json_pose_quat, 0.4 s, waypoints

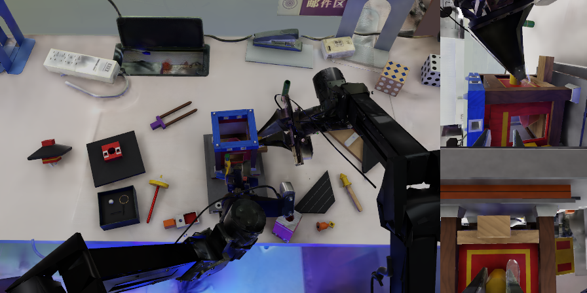R 441 -81 92, -6 87 -49, -100 -7 0, 14. L 355 -49 129, 94 -21 -28, -30 -7 -95, 19. Camera 0 -2 862, 48 1 -88, -1 -100 -1
{"right": {"position": [0.441, -0.081, 0.092], "rotation": [0.346, -0.631, 0.587, 0.371], "gripper": 0.014}, "left": {"position": [0.355, -0.049, 0.129], "rotation": [0.341, -0.543, 0.590, -0.491], "gripper": 0.019}}

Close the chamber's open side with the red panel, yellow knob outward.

{"right": {"position": [0.441, -0.082, 0.096], "rotation": [0.345, -0.631, 0.588, 0.371], "gripper": 0.010}, "left": {"position": [0.355, -0.048, 0.129], "rotation": [0.341, -0.543, 0.589, -0.492], "gripper": 0.018}}
